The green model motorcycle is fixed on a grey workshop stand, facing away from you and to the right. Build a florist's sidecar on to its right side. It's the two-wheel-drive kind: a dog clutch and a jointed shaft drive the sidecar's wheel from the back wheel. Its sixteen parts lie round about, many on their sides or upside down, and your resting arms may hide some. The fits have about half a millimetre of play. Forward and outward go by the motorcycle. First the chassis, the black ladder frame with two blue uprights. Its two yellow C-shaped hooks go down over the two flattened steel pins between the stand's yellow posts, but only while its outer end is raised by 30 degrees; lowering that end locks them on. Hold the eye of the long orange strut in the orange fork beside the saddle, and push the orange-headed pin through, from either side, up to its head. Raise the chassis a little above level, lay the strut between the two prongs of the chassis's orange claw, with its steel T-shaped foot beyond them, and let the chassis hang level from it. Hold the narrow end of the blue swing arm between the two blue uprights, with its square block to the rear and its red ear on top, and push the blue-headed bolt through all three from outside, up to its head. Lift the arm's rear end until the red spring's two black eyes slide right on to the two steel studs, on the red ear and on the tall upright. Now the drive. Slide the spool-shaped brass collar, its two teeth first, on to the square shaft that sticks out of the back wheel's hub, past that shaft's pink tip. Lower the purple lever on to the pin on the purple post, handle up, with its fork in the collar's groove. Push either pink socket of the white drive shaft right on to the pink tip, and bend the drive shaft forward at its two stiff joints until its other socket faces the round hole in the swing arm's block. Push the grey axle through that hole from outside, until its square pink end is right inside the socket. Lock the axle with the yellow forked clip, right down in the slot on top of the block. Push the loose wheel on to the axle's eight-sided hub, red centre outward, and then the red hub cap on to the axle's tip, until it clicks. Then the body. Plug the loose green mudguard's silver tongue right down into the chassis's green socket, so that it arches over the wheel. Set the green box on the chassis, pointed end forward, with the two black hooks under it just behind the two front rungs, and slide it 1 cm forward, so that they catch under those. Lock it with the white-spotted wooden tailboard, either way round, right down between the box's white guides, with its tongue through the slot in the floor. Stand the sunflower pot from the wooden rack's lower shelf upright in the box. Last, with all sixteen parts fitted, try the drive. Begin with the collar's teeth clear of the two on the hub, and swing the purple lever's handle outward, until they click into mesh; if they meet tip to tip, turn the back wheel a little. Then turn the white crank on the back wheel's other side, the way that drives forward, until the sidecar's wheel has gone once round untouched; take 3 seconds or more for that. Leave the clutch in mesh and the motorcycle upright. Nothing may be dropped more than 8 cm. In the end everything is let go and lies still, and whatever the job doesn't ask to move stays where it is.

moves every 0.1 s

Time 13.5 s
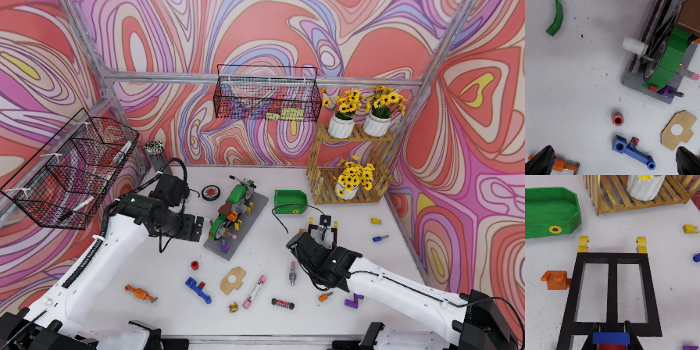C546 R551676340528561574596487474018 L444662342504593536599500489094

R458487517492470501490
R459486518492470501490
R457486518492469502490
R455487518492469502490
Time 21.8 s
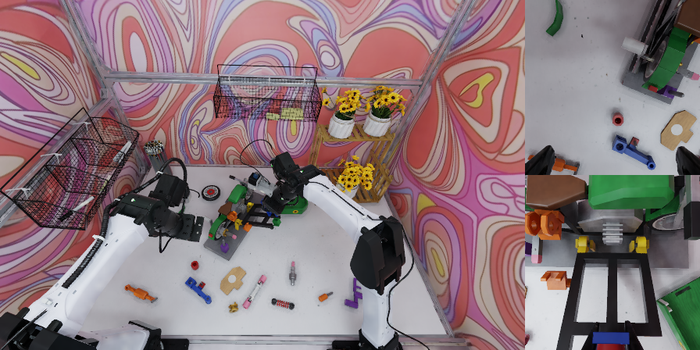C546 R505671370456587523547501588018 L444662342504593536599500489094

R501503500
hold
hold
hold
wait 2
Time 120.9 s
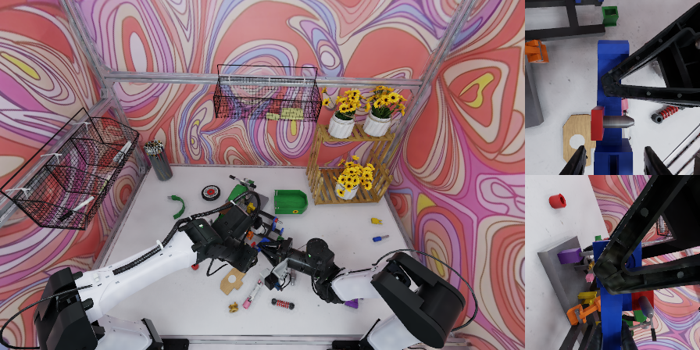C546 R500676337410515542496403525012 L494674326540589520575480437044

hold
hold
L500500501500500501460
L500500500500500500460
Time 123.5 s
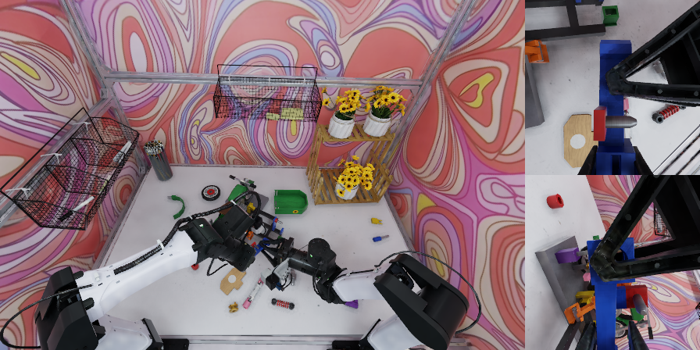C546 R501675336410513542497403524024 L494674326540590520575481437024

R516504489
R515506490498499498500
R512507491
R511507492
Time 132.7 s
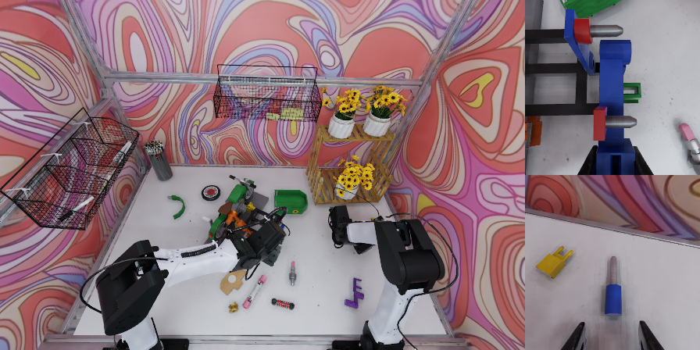C546 R610702359584549525528501404040 L511689344530579553586501450024

R500502499
R500502499
R499502499
R500502498
R500502498
R500502499
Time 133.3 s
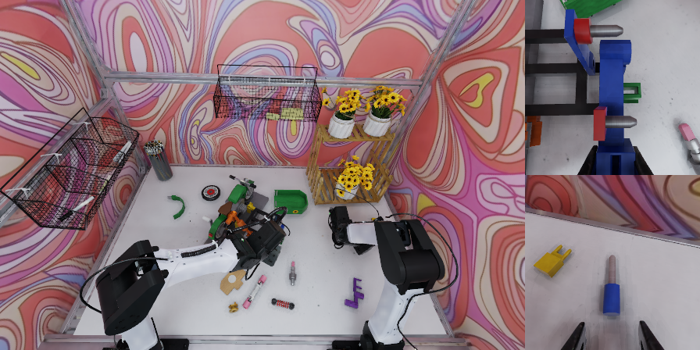C546 R610702358584549525528500404040 L511689344530579553586501450024

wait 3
L498501502500499500490
L495501504499498500490
L495501505
L496501504
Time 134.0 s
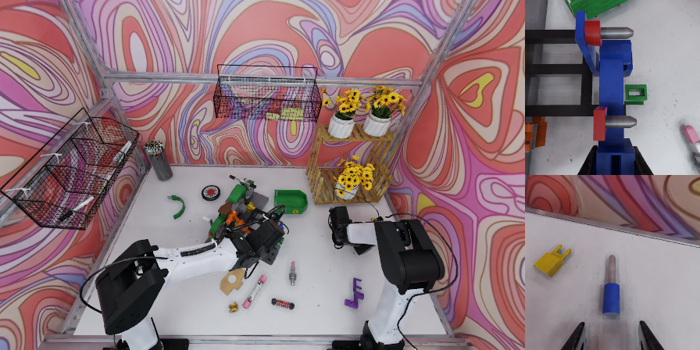C546 R610703358584549525528500404040 L509689346529579554587501451024

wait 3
L501503500
L501504500500499500490
L501505500
L501506500
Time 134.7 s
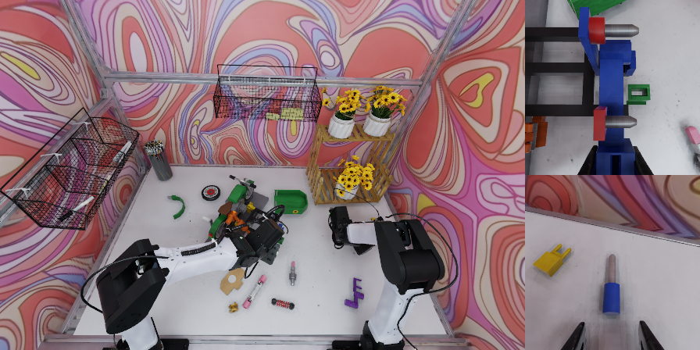C546 R610703358583550525528500404040 L509690346529580553587501451024

L501506500
L501506500
L501507500
L500507500
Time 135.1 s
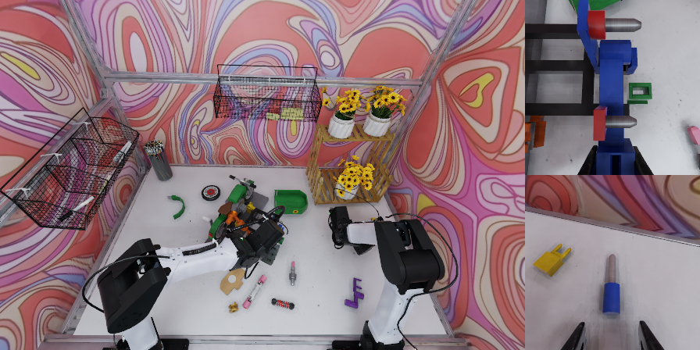C546 R610703358583550525528500404040 L509691346529580553587501452024

L501506500
L501504501
L502503501
L501503501
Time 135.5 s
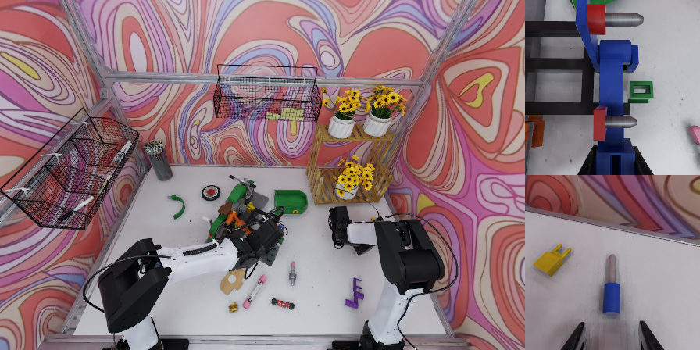C546 R610703358583550525528500404040 L509692346529580553587501452024

L501503501
L501503501
hold
hold
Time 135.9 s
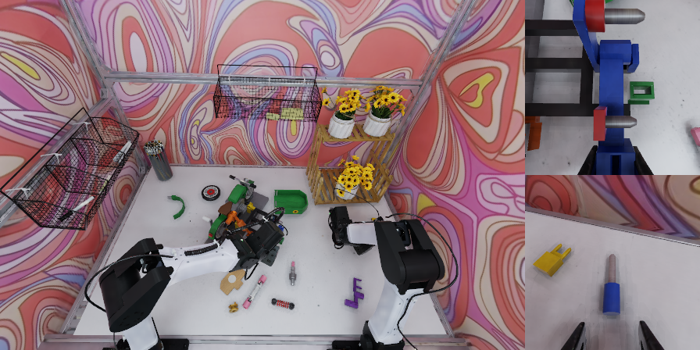C546 R610703358583550525528500404040 L509693346529580553588501452024

hold
hold
L501502500
L502505501501500499490
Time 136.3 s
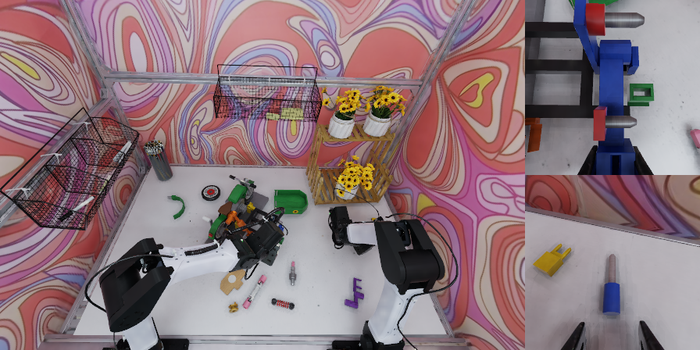C546 R610703358583550525528500404040 L509693346529579554588500452024

L501505501
L500507500500500500490
L500506500
L500507499499500501490
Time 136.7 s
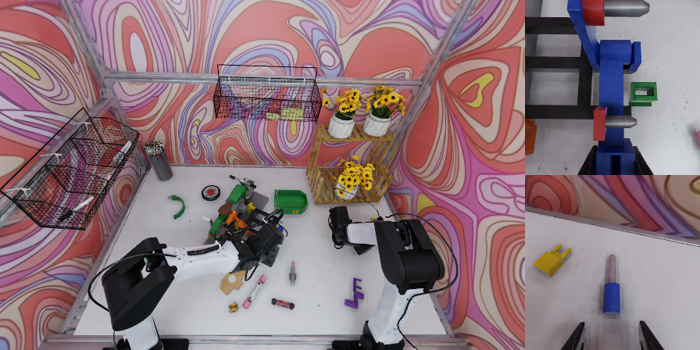C546 R610703358583550525528500404040 L509695346529579554588500452024

L499506499
L499504499
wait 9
L500502499
L500502498
L500502498
L499502499
L499502499
L499502499
L499502499
L499502499
L499502499
L499502499
L499502499
L499502499
L499502499
L499502499
L499502499
L499501499
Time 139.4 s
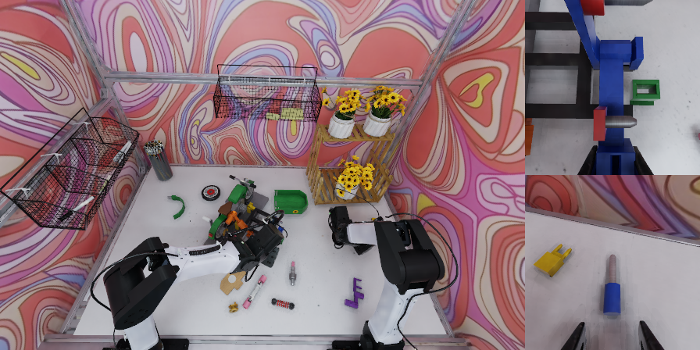C546 R610703359583550525528501404040 L509696346529579554588500452024

L500501500
L500500500500500500515
L500500500500500500515
L500500500500500500514
L501497501
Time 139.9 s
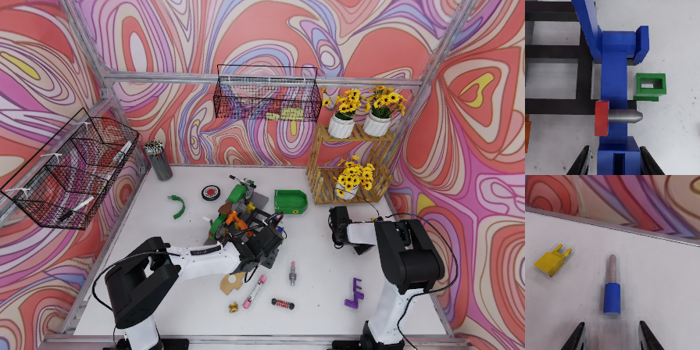C546 R610703359583550525528501404040 L509698345528580553588501453036

L503494502
L503494502
L503494502
L503494502
L503494502
L503494502
L503494502
L503494502
L503494502
L503494502
L502495501
L501497500
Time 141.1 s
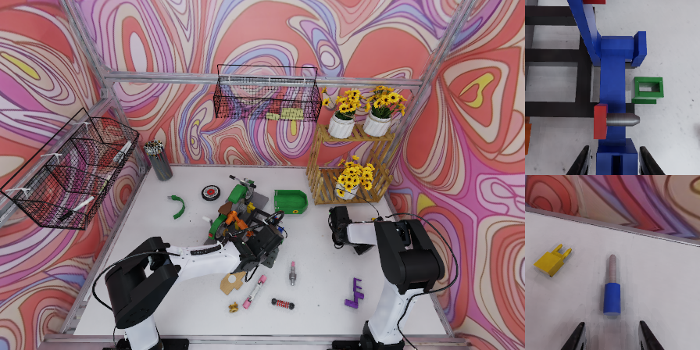C546 R610703359583550525528501404040 L509697346528580553588501453037

L501498500
L500498500
L501498500
L500498500
L500498500
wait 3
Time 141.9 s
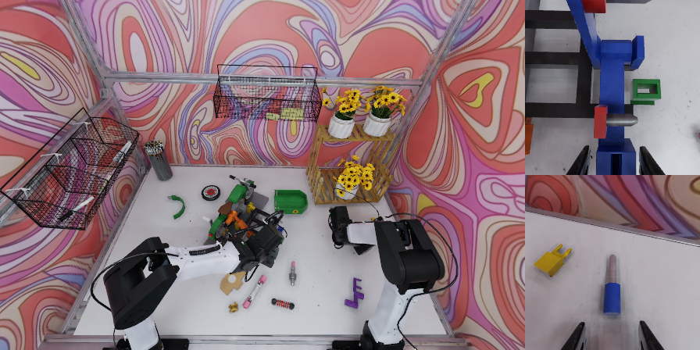C546 R610703359583550525528501404040 L509696346529579554588500452037

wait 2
L496498495499500502500
L491495490498499503500
L489483484499500502500
L487474480499500501500
L488483484
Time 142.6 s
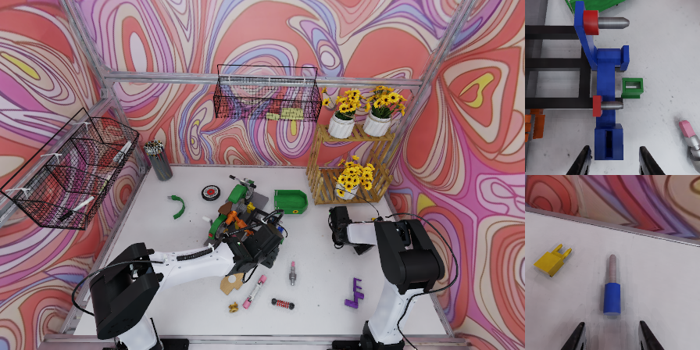C546 R610703359583550525528501404040 L509689343531578555587500451037

L489497489498498503500
L489512493496498505500
L490517495495498505500
L491516495496498504500
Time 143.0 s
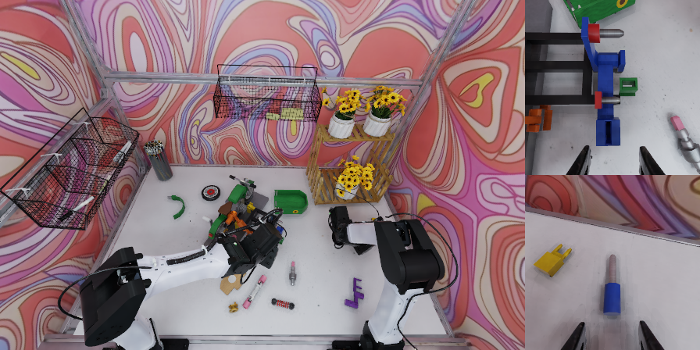C546 R610703359583550525528501404040 L508685341532576556587499451037

L491515496496498504500
L492514496496498504500
L495510498497499503500
L497507500
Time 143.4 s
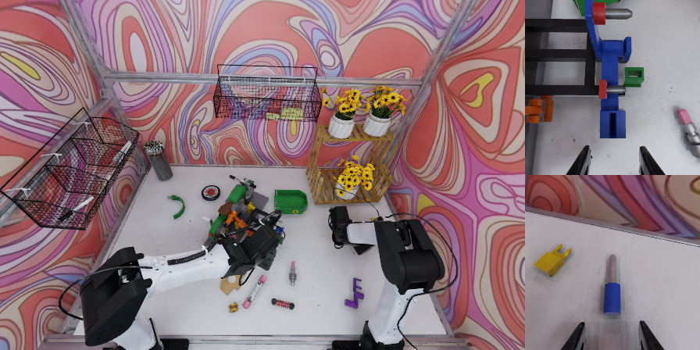C546 R610703359583550525528501404040 L507687340530579554588500452037

L499505500
L500503500
hold
hold
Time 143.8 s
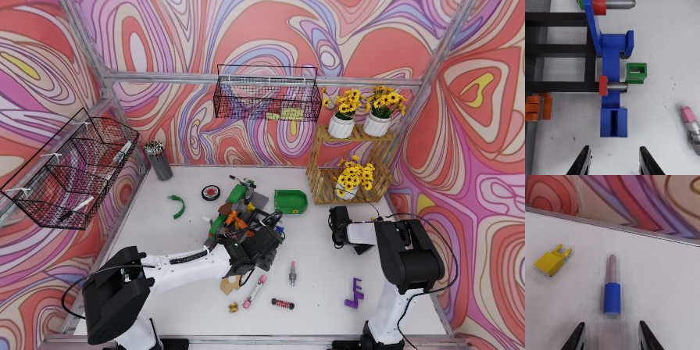C546 R610703359583550525528501404040 L506688340529580553588501452037

hold
R505503503500500501500
R510506506
R510507507
R509508507
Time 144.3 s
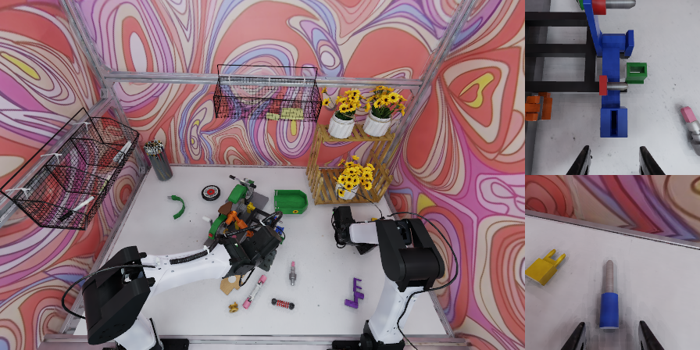C546 R613704359584550523526500404040 L506688340529580553588501452037

R506507508
R506506507
R507506506
R506506504
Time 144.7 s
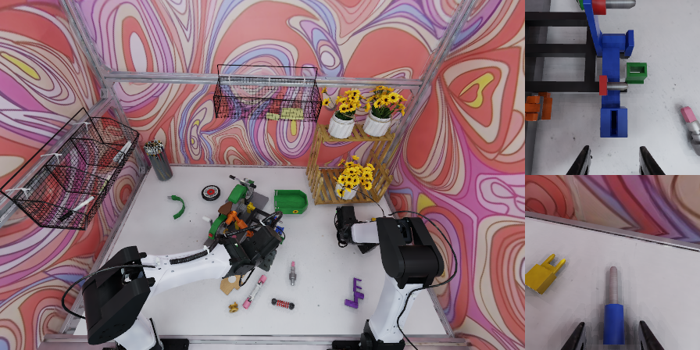C546 R616705361584550524527501404040 L506688340529580553588501452037

R506507502499499501500
R506509500
R504508499
R501507499
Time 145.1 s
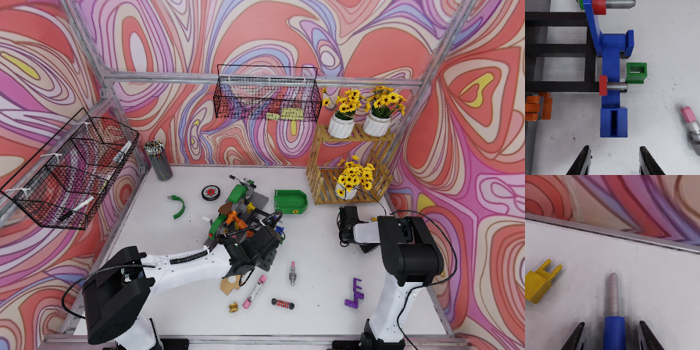C546 R618706361584550523526501404040 L506688340529580553588501452037

R499505498
R499506498
R499506497
R499506497
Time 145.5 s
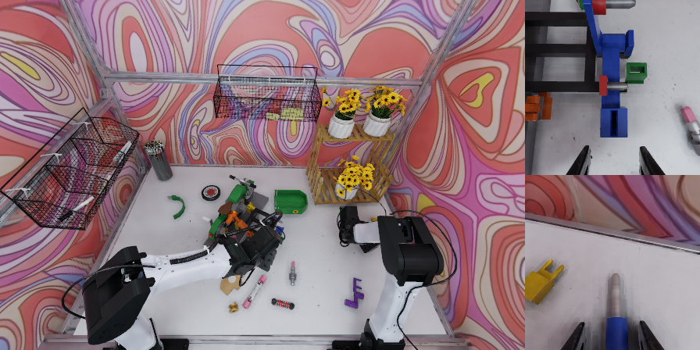C546 R618707362583550524527501404040 L506688340529580553588501452037

R499505497
R499503498
R499503498
R499503497
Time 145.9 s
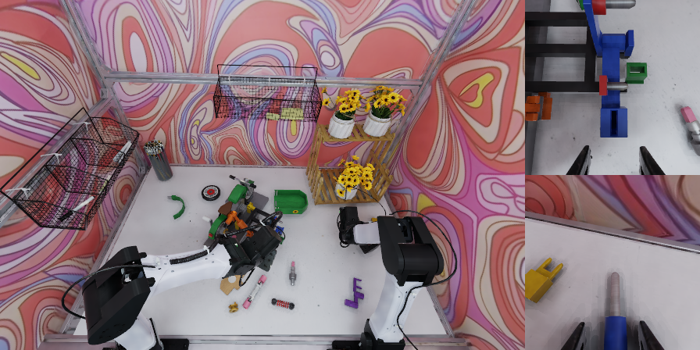C546 R618707362583550524527501404040 L506688340529580553588501452037

R499503498
R499503498
R499503498
R499503497
R499503498
R499503498
R499503498
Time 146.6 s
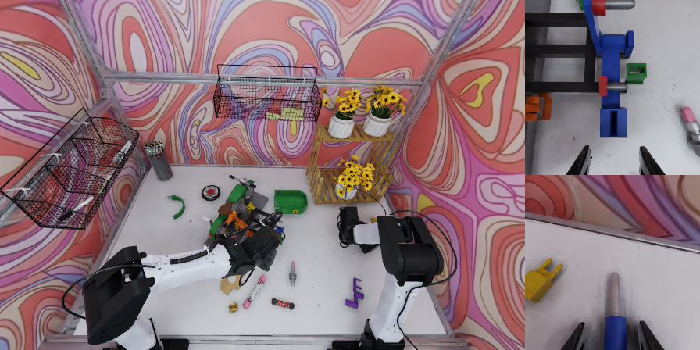C546 R618707362583549524527501404040 L506688340529580553588501452037

R499503498498500501460
R499503498498500501460
R499503499499500501483
R499502500499500501486
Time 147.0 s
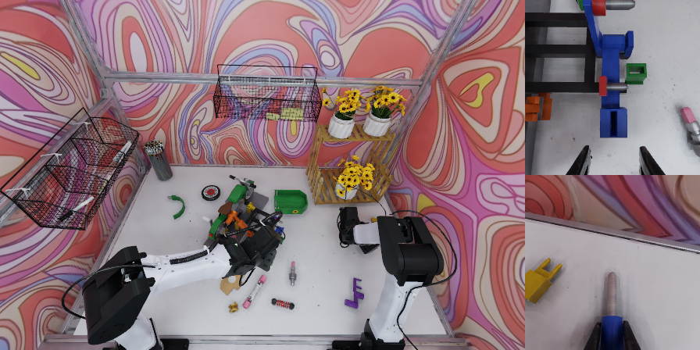C546 R618707361584549524527501404015 L506688340529580553588501452037

R499502500499500501486
R500502499499500501486
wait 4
R500491500
R500481499
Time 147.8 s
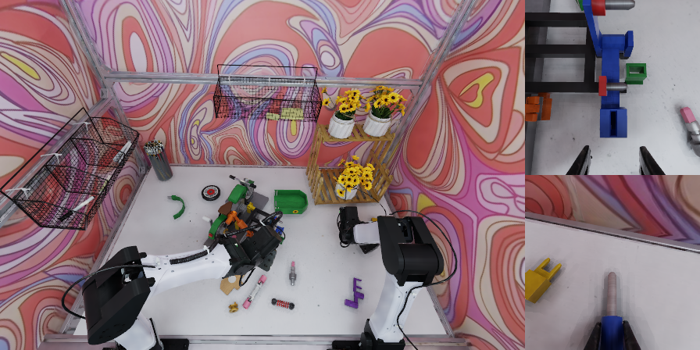C546 R618707361583550523527500404015 L506688340529580553588501452037

R492478498500495502490
R484475499502490503490
R479474501505484505490
R475473506507480505490
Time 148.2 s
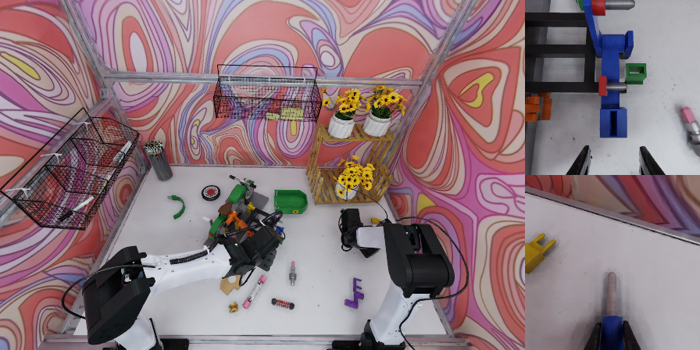C546 R613706356576560527536496407015 L506688340529580553588501452037

R473472512510477506490
R471472516512476507490
R470473519513475508490
R469473520513474508490
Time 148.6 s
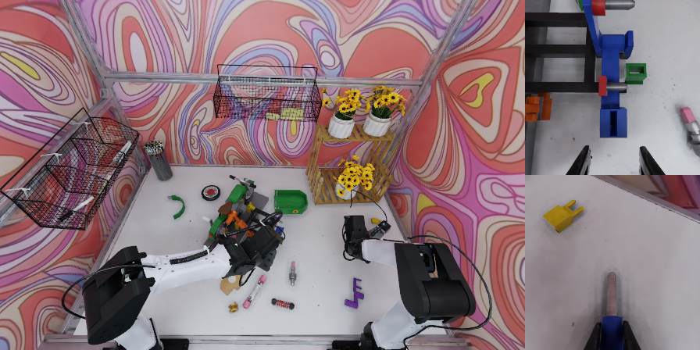C546 R605705354560568542556502417015 L506688340529580553588501452037

R469473520513473508490
R468473519513473508490
R468473518513473509490
R469474517513474509490
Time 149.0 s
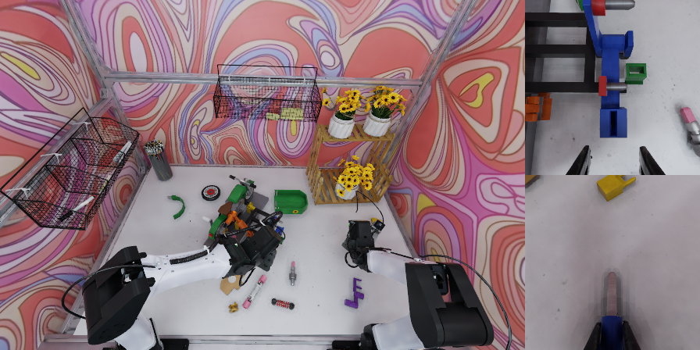C546 R595704354537574556574513434015 L506688340529580553588501452037

R470474516513474508490
R470474516513474508490
R470474515513474508490
R470474514513474508490
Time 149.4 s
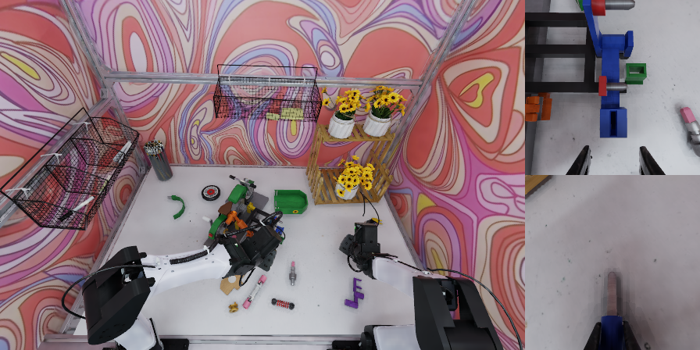C546 R585704354512576564585526453015 L506688340529580553588501452037

R470473513513474508490
R470473513514474508490
R470473513514473508490
R471473513515473508490
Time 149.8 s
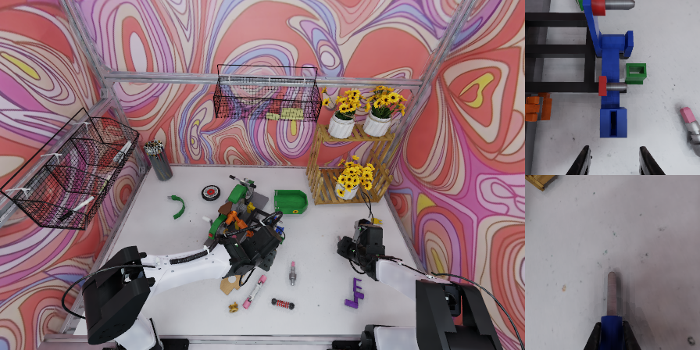C546 R576703353486575564589539474015 L506688340529580553588501452037

R471473512515473508490
R471473513515474508490
R471474514515474508490
R472472516516474508490
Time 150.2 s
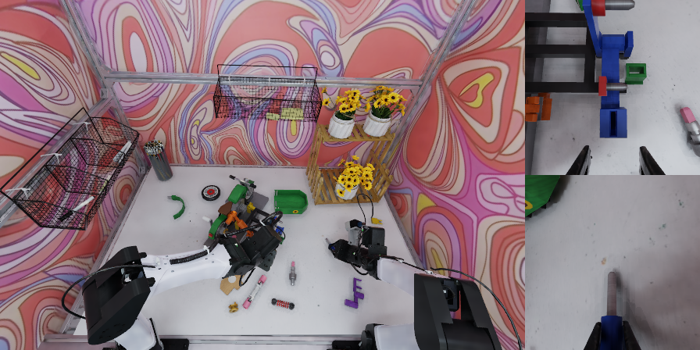C546 R567704350463572559586551493015 L506688340529580553588501452037

R473470518518474508490
R473470518519474508490
R473470518519474508490
R473470518519474508490
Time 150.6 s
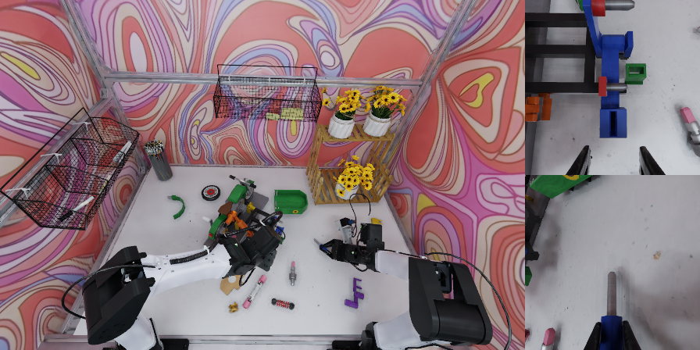C546 R557702349437562547575564515015 L507688340529579553588501452037

R473471518519474508490
R473473516519474509490
R472476514518474509490
R470477511518473510490
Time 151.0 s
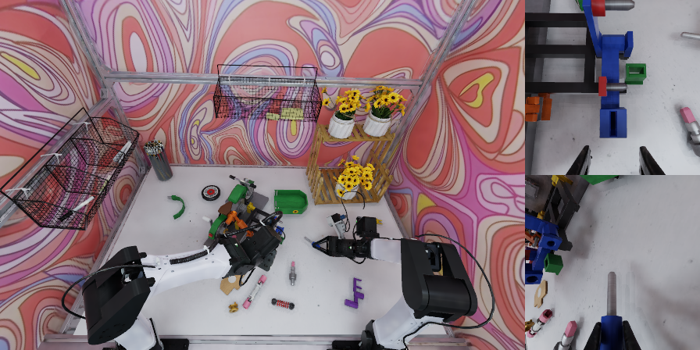C546 R550700350421552533561572533015 L507688340529579553588501452037

R469478510518473510490
R470479509518474510490
R478481509517481507490
R482483507516484506490
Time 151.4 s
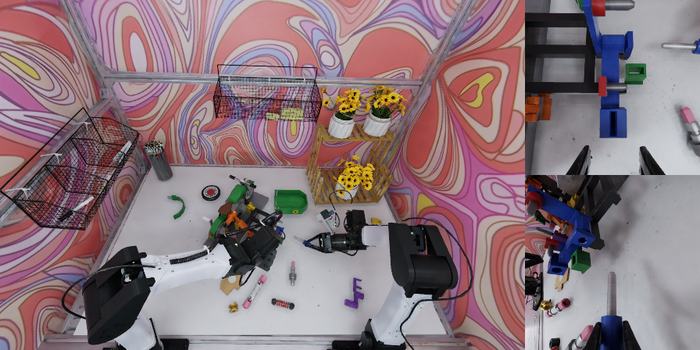C546 R542698351410541516543577547015 L507688340529579553588501452037

R483484507515485506490
R487486510515488504490
R486487510514492502490
R488487509514495501490
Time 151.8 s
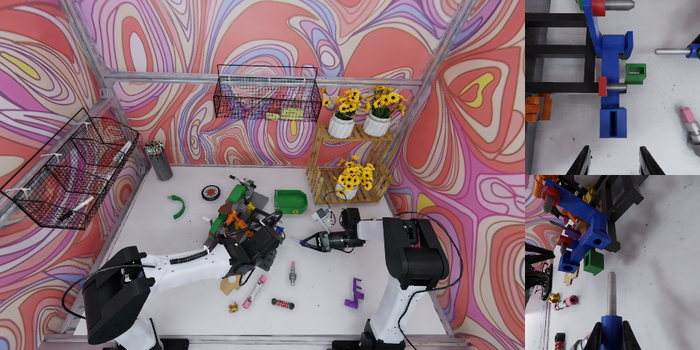C546 R539697350407536509535578552015 L507688340529579553588501452037

R487488511513496500490
R487488512513497500490
R488489514513498500490
R488489515513499500490
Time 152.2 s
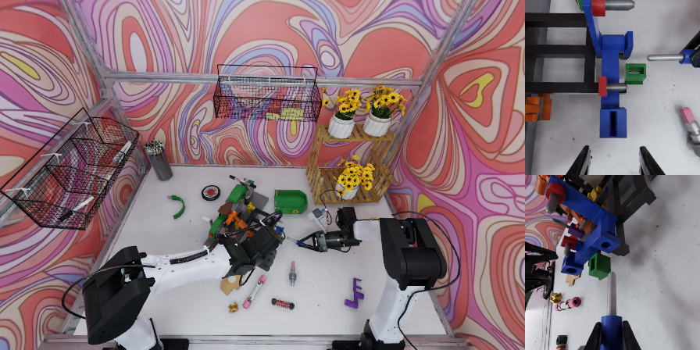C546 R536697350407535507533578553015 L507688340529579553588501452037

R490489514512499500490
R493490512512499500490
R495490512512499499490
R496490512512500499490
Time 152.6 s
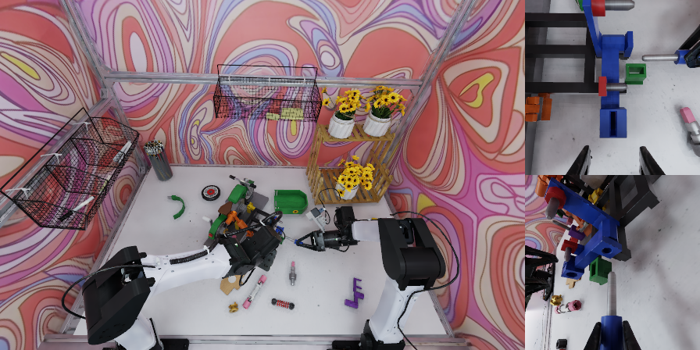C546 R534697351407535507533578553015 L507688340529579553588501452037

R496490511512499499490
R496490511512499499490
R497490511512499499490
R499491510510500499490
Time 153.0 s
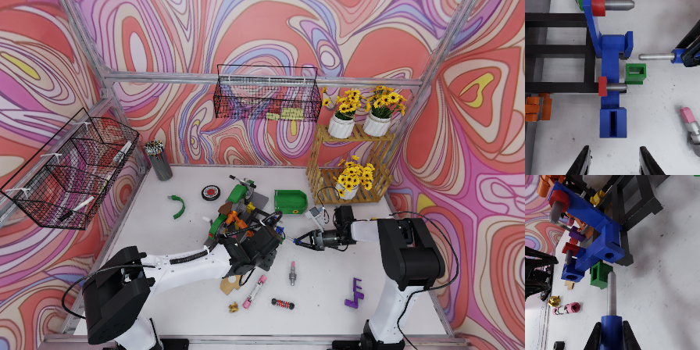C546 R533696352406535508532576557015 L507688340529579553588501452037

R500492509508500499490
R500495506506500499490
R500498504503500499490
R500500502
